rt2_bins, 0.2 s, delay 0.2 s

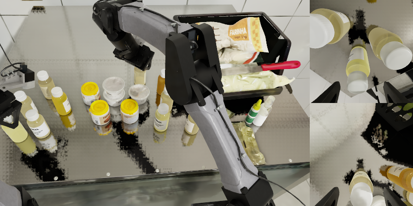R 481 -24 98, 39 -35 -85, -64 -77 2, 67. L 266 336 102, -3 0 -100, -59 -81 2, 66. Camera -98 16 580, 63 -12 -77, -11 -99 6

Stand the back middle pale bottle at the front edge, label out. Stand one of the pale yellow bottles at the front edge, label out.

0 128 128 128 128 128 128 73 128 128 128 128 128 128 73
